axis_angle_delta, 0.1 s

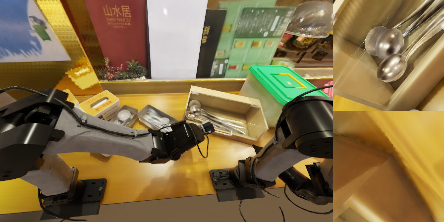R 100 -432 61, 85 -7 -52, -35 65 -68, 0. L 193 -135 124, 75 -51 -43, -64 -40 -66, 0. Camera -76 -3 543, 65 -7 -76, -8 -100 3

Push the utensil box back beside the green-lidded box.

right position: -0.2 -0.5 0.0; rotation: -0.91 0.41 -0.05 1.8
